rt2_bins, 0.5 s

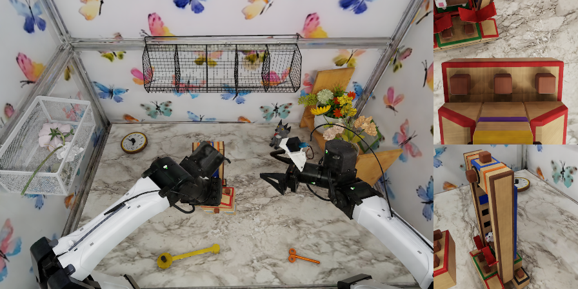R 311 -91 270, 45 85 -27, 88 -47 -4, 85. L 235 74 235, 34 -29 -89, -18 -95 25, 30. Camera -120 62 867, 65 0 -76, -1 -100 0

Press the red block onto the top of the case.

0 95 142 99 113 100 160 24 128 128 128 128 128 128 214
